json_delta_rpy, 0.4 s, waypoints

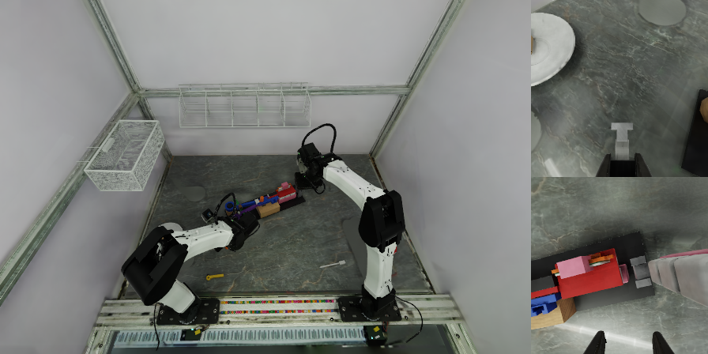R 442 -116 136, 34 13 -93, 17 -98 -7, 35. L 259 243 77, 49 55 -68, 73 -68 -2, 17. Camera -114 58 871, 64 -2 -77, -2 -100 1

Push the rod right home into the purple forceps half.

{"right": {"position": {"x": -69.0, "y": -122.6, "z": -20.6}, "rotation": {"roll": 0.4, "pitch": 16.5, "yaw": -24.7}}, "left": {"position": {"x": 73.3, "y": -142.0, "z": 40.8}, "rotation": {"roll": -1.0, "pitch": -0.4, "yaw": -13.2}, "grip": 0.03}}
